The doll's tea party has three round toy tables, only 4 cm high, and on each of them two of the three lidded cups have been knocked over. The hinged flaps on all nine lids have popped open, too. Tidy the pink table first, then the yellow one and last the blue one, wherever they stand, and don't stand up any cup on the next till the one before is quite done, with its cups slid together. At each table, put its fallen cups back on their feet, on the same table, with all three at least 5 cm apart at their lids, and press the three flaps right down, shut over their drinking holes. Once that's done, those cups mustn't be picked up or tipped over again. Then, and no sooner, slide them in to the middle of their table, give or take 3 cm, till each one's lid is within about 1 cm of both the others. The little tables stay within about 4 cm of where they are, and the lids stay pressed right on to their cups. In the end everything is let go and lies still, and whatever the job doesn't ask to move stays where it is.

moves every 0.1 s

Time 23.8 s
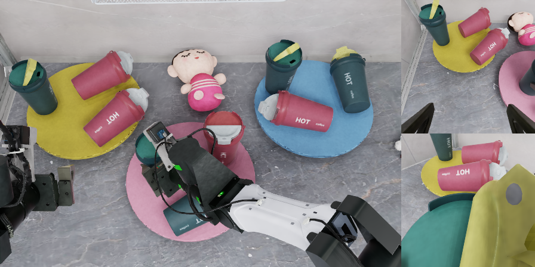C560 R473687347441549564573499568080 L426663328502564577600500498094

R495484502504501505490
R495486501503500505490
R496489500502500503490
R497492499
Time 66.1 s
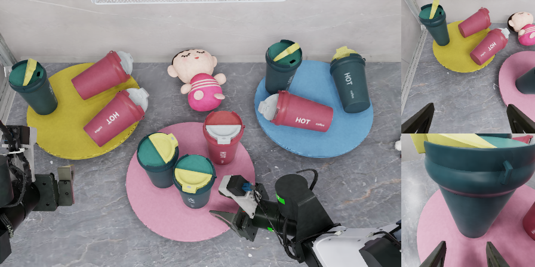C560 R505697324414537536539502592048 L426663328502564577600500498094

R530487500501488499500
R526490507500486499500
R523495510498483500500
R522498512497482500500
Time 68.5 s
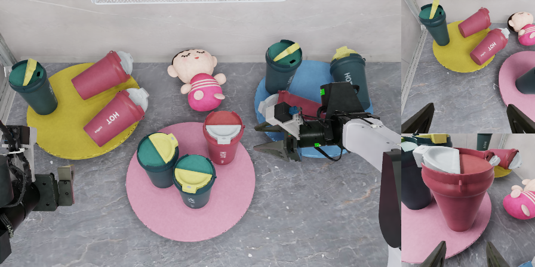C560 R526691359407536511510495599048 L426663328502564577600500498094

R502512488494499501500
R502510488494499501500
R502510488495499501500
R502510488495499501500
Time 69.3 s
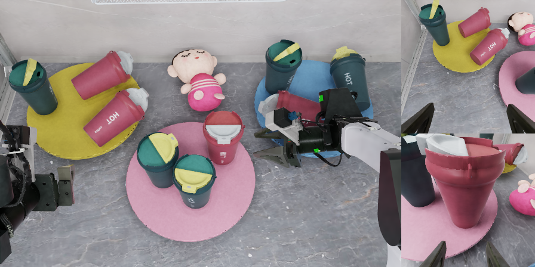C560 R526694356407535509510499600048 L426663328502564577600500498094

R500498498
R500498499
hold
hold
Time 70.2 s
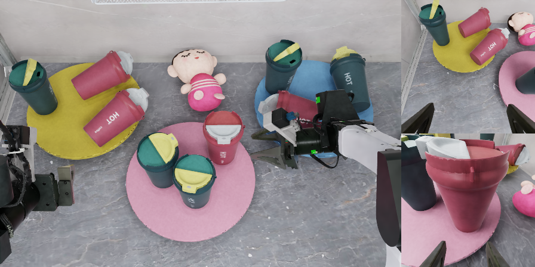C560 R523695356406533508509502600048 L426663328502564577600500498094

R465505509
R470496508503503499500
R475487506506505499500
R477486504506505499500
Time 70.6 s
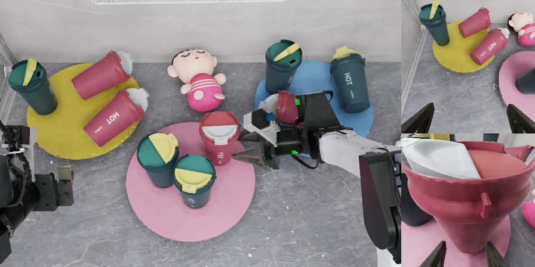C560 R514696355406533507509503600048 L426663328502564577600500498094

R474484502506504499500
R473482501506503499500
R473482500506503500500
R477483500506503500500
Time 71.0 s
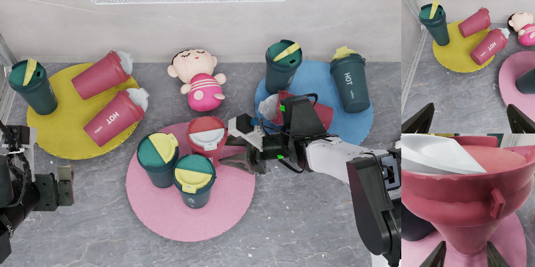C560 R506697352406534506508504600048 L426663328502564577600500498094

R480485500506503500500
R485492502505503499500
R489500503503502499500
R493499504503502499500
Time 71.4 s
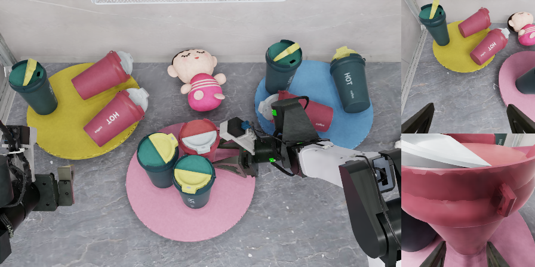C560 R503697351406534506508503600048 L426663328502564577600500498094

R495499505503502499500
R495499505503502499500
R495499505503502499500
R495499505503502499500
R495499505503502499500
R496499504503502499500 L494497514501502500468
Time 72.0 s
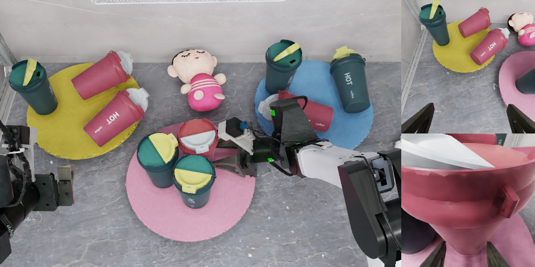C560 R502697352406534507508502600048 L426663328502564577600500498087

R498499504 L488494527502503500468
R499499503 L484490539503505501482
R501499503 L490486533505506501500
R513503498499501498500 L490487534505506501466
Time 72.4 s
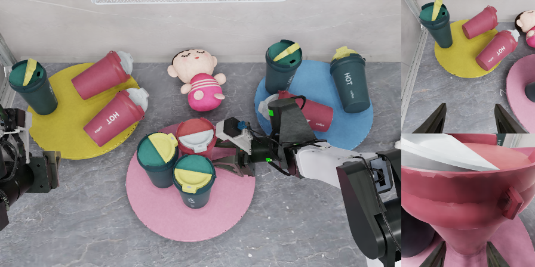C560 R501697352407535508509501600048 L421665337502567575600500497055

R525506493497501495500 L487484534505505501466
R531508490495500494500 L483486538504503501482
R531494490498500490500 L481490540502503501470
R526476493502500487500 L481492540501504501471
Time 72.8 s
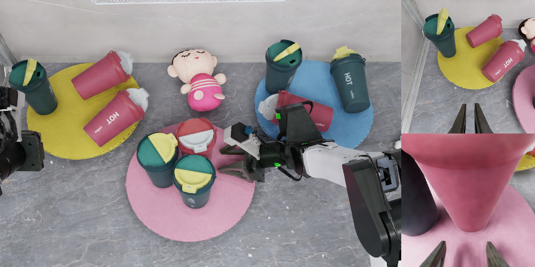C560 R508702349409542507510506599048 L416664348503567574600500497006

R519465494505499487500 L482491538502504501488
R518453492505498487500 L482494538501504500500
R519451488502498486500 L483497536499504500500
R519458484499499487500 L484497533498503500500
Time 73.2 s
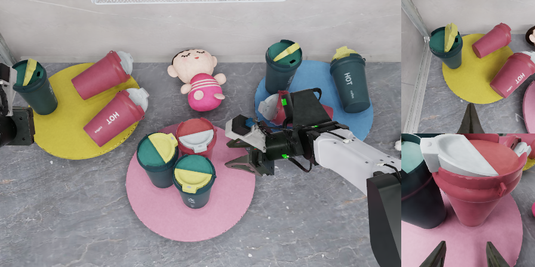C560 R511691348415553508510501599048 L409663360503567574600500496000

R520458480497499488513 L484499532498503500500
R520457477495499488513 L485502530497503499500
R520454476495499489507 L484502532497503499500
R518448480497499491522 L484504532497503499500
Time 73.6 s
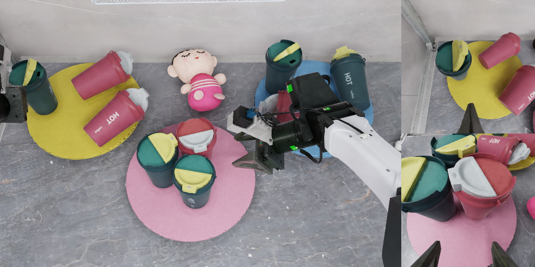C560 R514680345422562506510503599065 L404663371504568573600500495000

R517445482499499493522 L485505530497503499500
R516444484500499494512 L485505529497503499500
R514456485500499495500 L489504521497503499500
R513467486500499496511 L489504523497502499500
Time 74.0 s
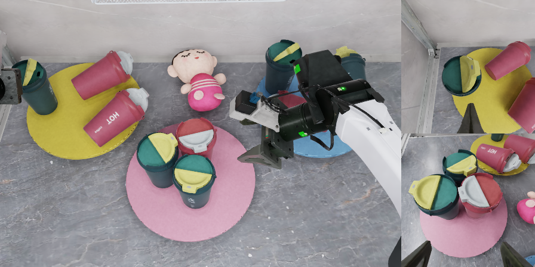C560 R516667343425566507510501600084 L399663381504569572600500494000

R511478487499499497511 L490504523497502499500
R510482489499499499506 L489504526
R508481492 L490507522498502499500
R507482493501500500500 L492508514497502498500
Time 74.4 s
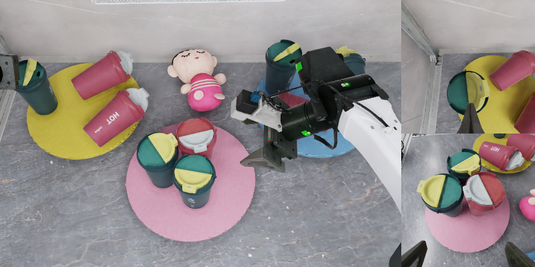C560 R517665342427568505509503600093 L396663390505569572600500494000

R507482495 L495504510498501499500
R507484495 L496500508499501499500
R506483495 L497498507500501500500
R506483495 L497499508
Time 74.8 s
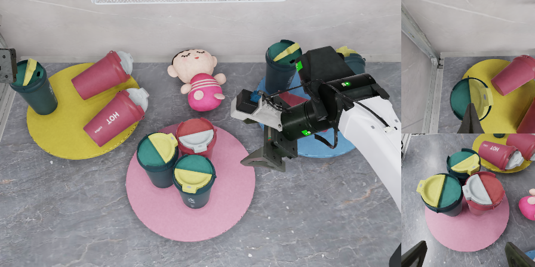C560 R517665342427568505510503599093 L395661393504568573600500494000

R506483495 L497501507500502500500
R505484495 L497502508
R504488496 L498503507499502499500
R501494497 L498503506
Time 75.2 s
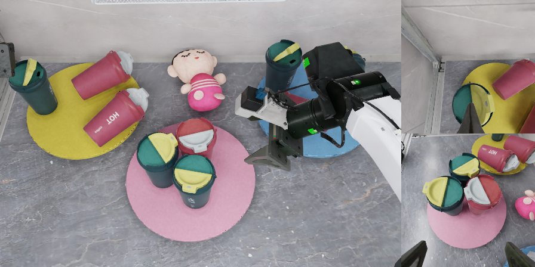C560 R519661341427568507510501599093 L394659395504567574600501494000

L499505503
R499502500 L499507501
R499502501 L499508500
R499502501 L499508501
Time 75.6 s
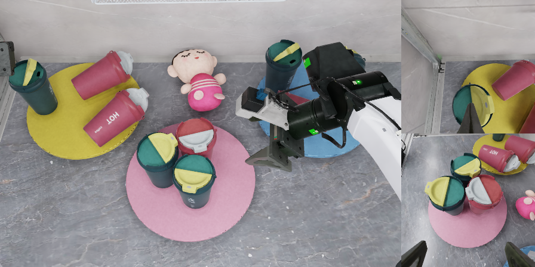C560 R519661340427568507510501600093 L395659395505567574600501493000

R499502501 L499508501
R499502501 L499507501
R499501501 L499504500
R499502501
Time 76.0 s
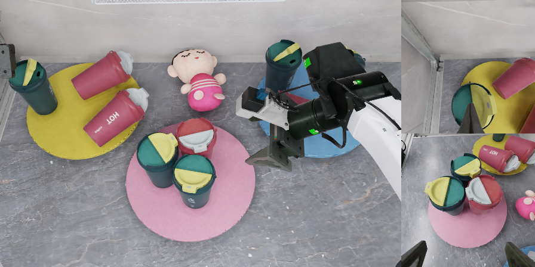C560 R519660340427568507510501600093 L394661395506568573600499492000

R499502501 L500497500
R499502501 L500498500
R499502501
R500502501
R500502501
R500502501
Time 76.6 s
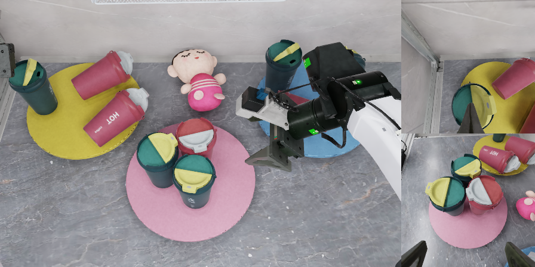C560 R519661340426567506510501600093 L394661395506568573600500492000

hold
hold
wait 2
L504496500504499501500
L509492500507499502500
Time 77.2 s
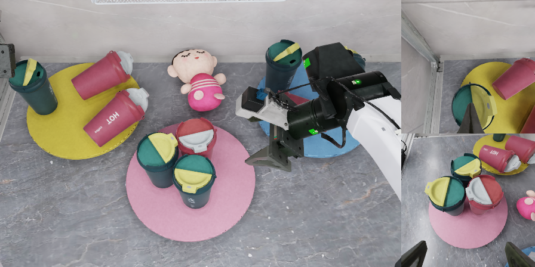C560 R519661340426567506510502600093 L394662395506568573600499492000

L512497500506498501500
L512493501507497502500
L515489504508497502500
L516491504507498502500
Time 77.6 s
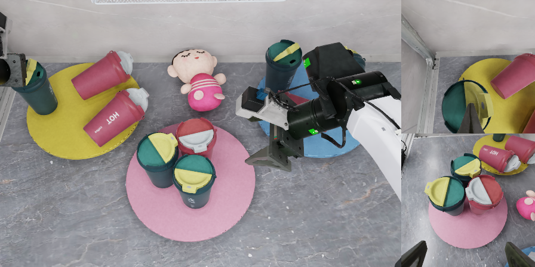C560 R519661340426567506510501600093 L398668395506568573600500492000

L514495504507498501500
L511499503506498501500
L507502499504498501500
L505502497504498500500
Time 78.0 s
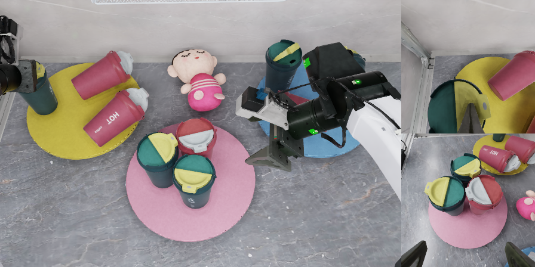C560 R519661340426567506510501600093 L401673395506567574600500492000

L502498496504498500500
L502498495502498500500
L503503491498498499500
L504507487495498498500
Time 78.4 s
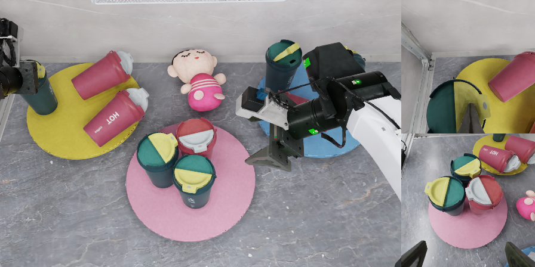C560 R519661340426567506510501600093 L401673395505565576600501492000

L501504488490498500500
L497501490487497502500
L513488481483500508500
L530480473483505514500
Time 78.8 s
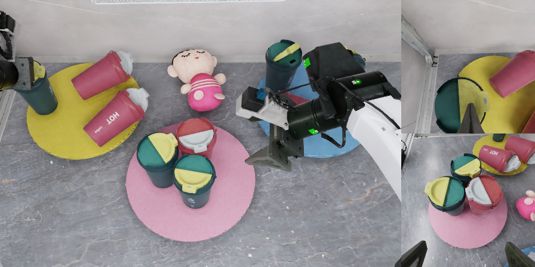C560 R519661340426567506510501600093 L401669393502571571600504493000

L543491468479510517514
L545497466478512518506
L537498469479513518521
L531503472480514518515
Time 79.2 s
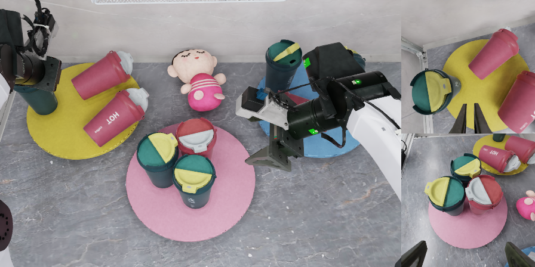C560 R519661340426567506510501600093 L417665387500581558596516477017

L530511474480515517534
L532520475479516517523
L533524475480517516535
L532521477482517515523
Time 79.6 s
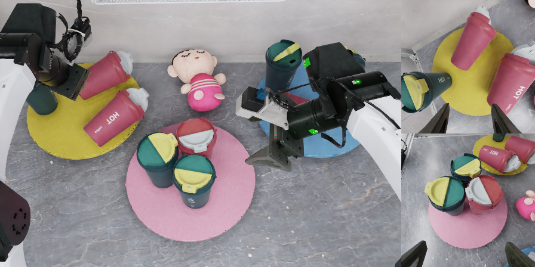C560 R519661340426567506510501600093 L429668382497589545587525457061

L531519478483516514535
L531518480484515514523
L534519483486513512516
L536520486488512510505
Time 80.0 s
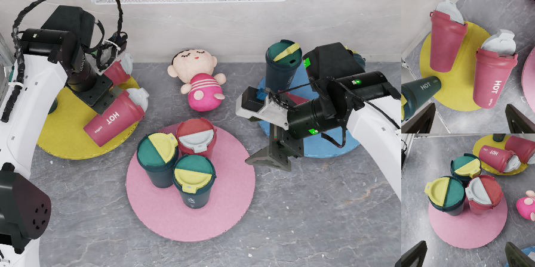C560 R519661340426567506510501600093 L441672378494593536576527441092

L535518489490511509500
L523513491493507507500
L513509494495504505500
L506505496497502504500
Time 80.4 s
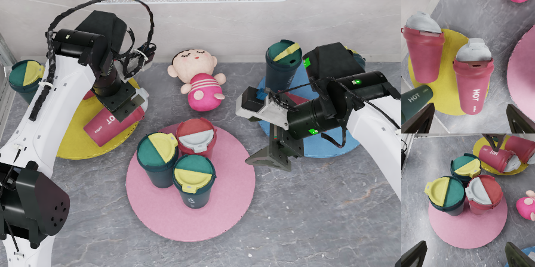C560 R519661340426567506510501600093 L450676377494595532569527433093

L501510498496500504500
L497517498495499504500
L495522497494499504500
L494522497494499504500
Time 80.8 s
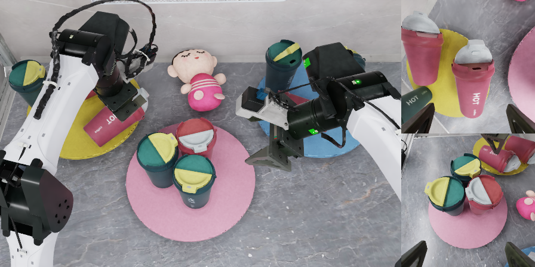C560 R519661340426567506510501600093 L451678377493595530569527432093

L495521497494499504500
L495520497494499504500
L495520497495499504500
L494518497495499503500
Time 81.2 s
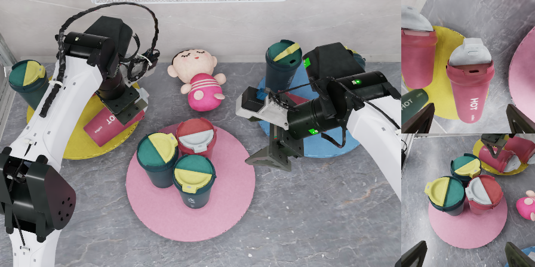C560 R519661340426567506510501600093 L451682377492596527568525431093

L494516498496499503500
L494514498496499503500
L495514497496499503500
L496512496496499503500
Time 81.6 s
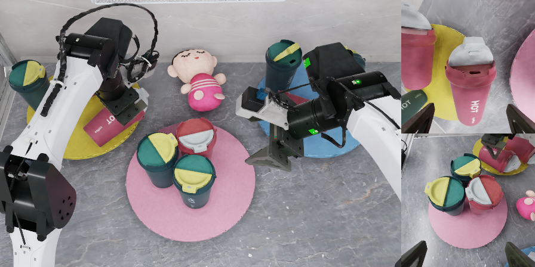C560 R519661340426567506510501600093 L450683378492596526569525432093

L496510496497499503500
L496509496497499503500
L496509496497499503500
L496508496497499503500
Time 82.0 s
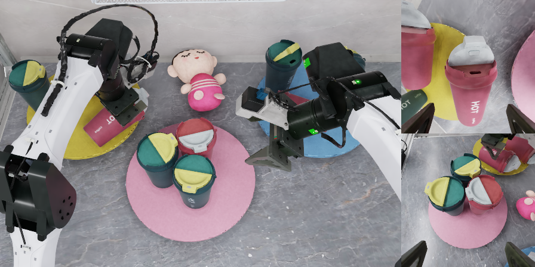C560 R519661340426567506510501600093 L449684378491596526568525432093

L497507496497500502500
L498505497
L499503497
L500500498
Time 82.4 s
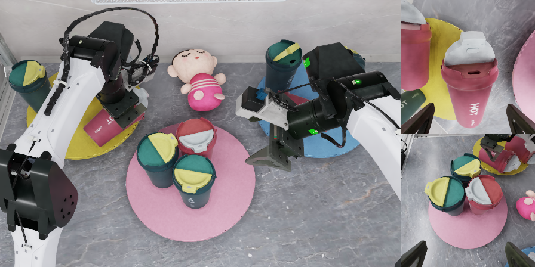C560 R519661340426567506510501600093 L449686377489597524568525431093

hold
L500498500
L500498501
L501498501
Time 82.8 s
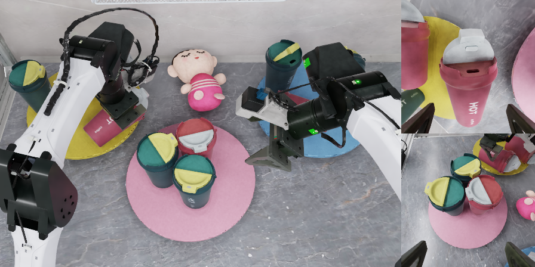C560 R519661340426567506510501600093 L449686377489597523568524431093

L501498501
L501498501
L501498501
L501498501
L501498501
L501498501
L500498501
L501498501
L500498501
L500498501
L500498501
L498496507505500499500
L496494513509499498500
L495510513507499498500
L494520511504499499500
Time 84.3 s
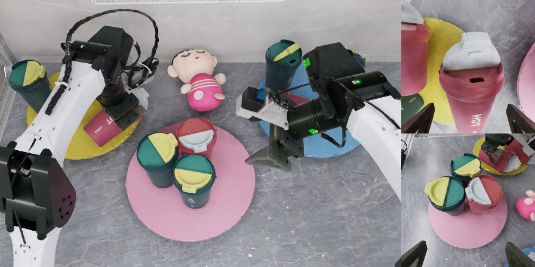C560 R519661340426567506510501600093 L448691379489596525568525432093

L495524510502500499500
L496525507500500500500
L496531503497500501500
L496528499496500501500
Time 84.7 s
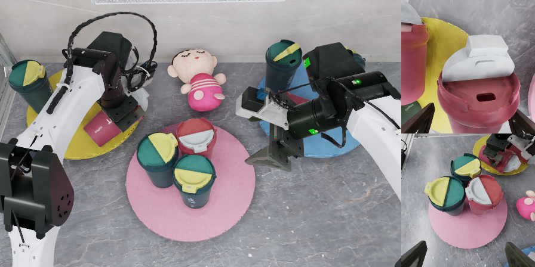C560 R519661340426567506510501600093 L447696381489596527569527432093

L497524497496500501500
L498516496497500500500
L499510498
L499509498
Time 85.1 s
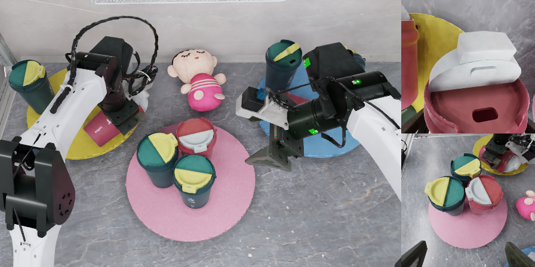C560 R519661340426567506510501600093 L446699381489596525568526432093

L498508497
L498508497
L499506498
L500504499499500500461
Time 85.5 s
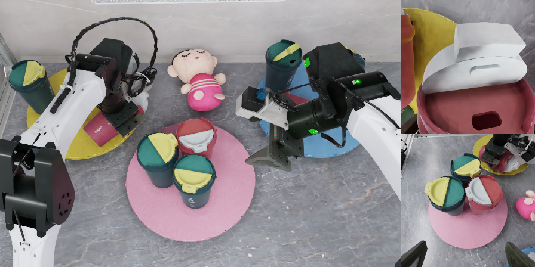C560 R519661340426567506510501600093 L446700380489596524569525432085

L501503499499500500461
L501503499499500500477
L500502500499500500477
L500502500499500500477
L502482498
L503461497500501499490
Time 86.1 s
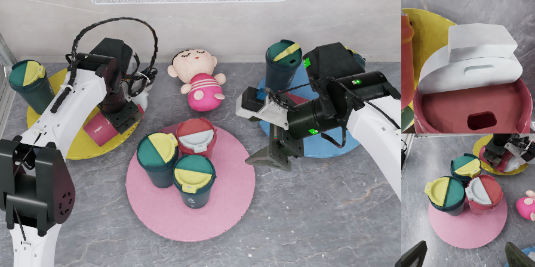C560 R519661340426567506510501600093 L446700380489597523569524431077

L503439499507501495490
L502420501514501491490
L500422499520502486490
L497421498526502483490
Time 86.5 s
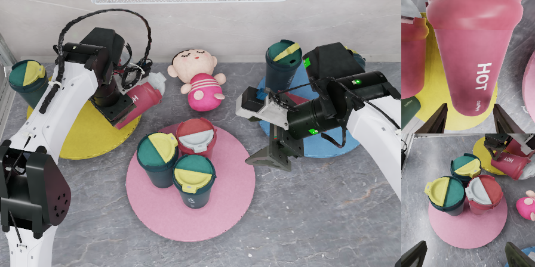C560 R519661340426567506510501600093 L445690378495596526570522432057

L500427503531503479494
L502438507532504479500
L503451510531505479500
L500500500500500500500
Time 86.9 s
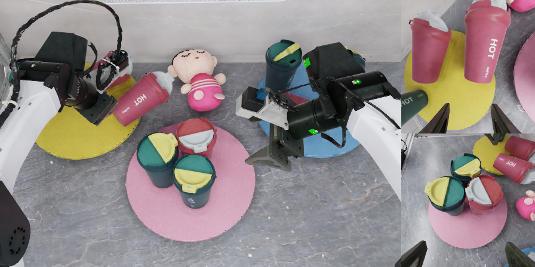C560 R519661340426567506510501600093 L442679375511589544574522437054

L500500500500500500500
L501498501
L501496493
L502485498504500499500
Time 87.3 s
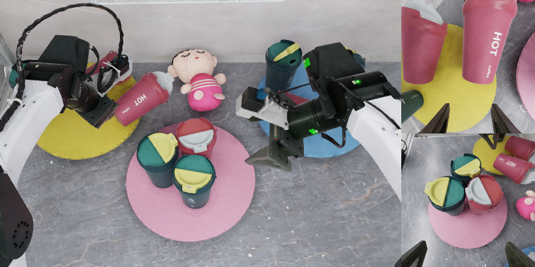C560 R519661340426567506510501600093 L442684376509591540574521436054

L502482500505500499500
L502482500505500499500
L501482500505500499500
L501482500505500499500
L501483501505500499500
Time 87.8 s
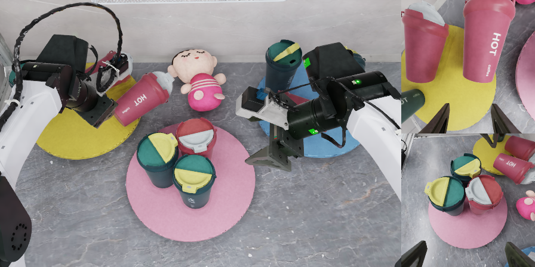C560 R519661340426567506510501600093 L442681375509590542574522436054

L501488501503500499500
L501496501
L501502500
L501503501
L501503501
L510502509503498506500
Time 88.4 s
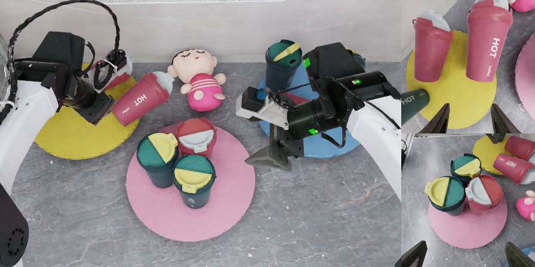C560 R519661340426567506510501600093 L442679376510589544574523437054

L519501517507495512500
L528498524511493519500
L531496529513492522500
L526495529512490525506
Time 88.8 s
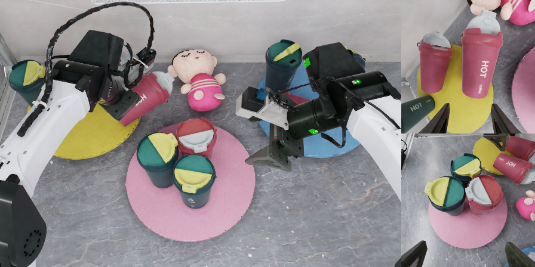C560 R519661340426567506510501600093 L454677380497585553569539440055

L520494528511488527506
L520494520508489526538
L522496510504491524534
L520499502500492522519
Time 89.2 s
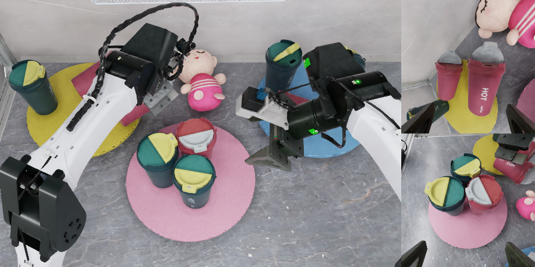C560 R519661340426567506510501600093 L467672387479576562562559448092

L508503498498493517500
L493517496495493513500
L483528495492494510500
L482530499493495508500
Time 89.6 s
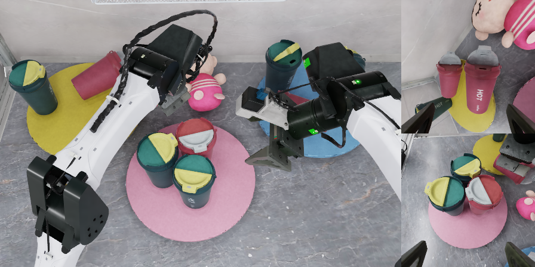C560 R519661340426567506510501600093 L471674386472575560558563448093

L485530502494495506500
L488527502495496506500
L490526501496497505500
L491524501496497505500
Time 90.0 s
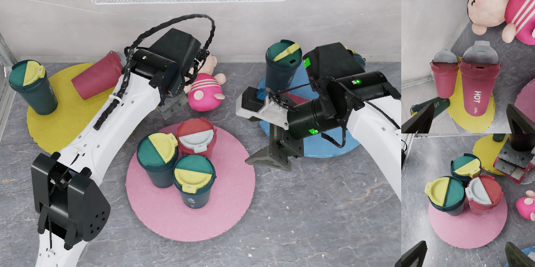C560 R519661340426567506510501600093 L469678387470577557557562447093

L491523501496497505500
L492521503497497504500
L492522503497497504500
L492520503497497504500
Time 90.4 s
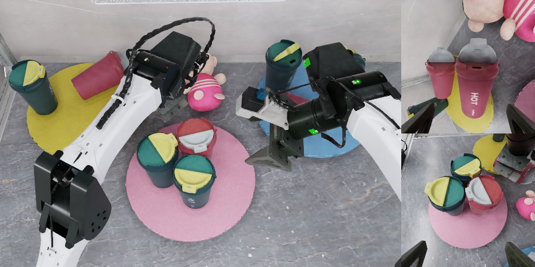C560 R519661340426567506510501600093 L469681387469577555557562446093

L493516502498497504500
L493514502498497504500
L493512502499497503500
L494511502499497503500
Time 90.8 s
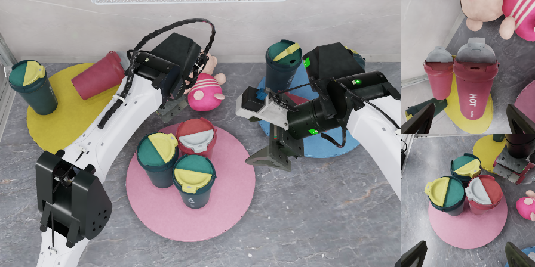C560 R519661340426567506510501600093 L469682387468578554557561445093

L493511502499497503500
L494510502499498503500
L495506501499498503500
L496501500
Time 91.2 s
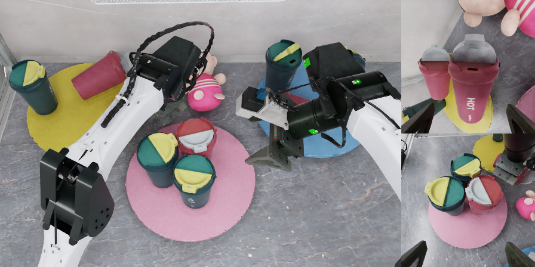C560 R519661340426567506510501600093 L467686387465578553557562446093

L498497500
L499497499
L500498499
hold
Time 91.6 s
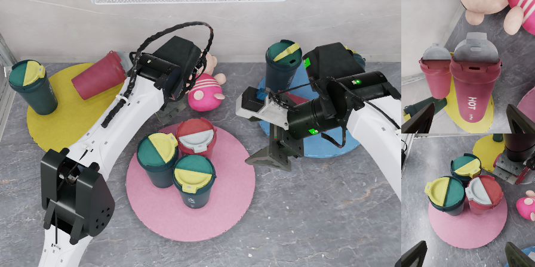C560 R519661340426567506510501600093 L467685387464577552556563446093

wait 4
L497512506500502500500
L493525512499503500500
L493528514499503500500
L491528517
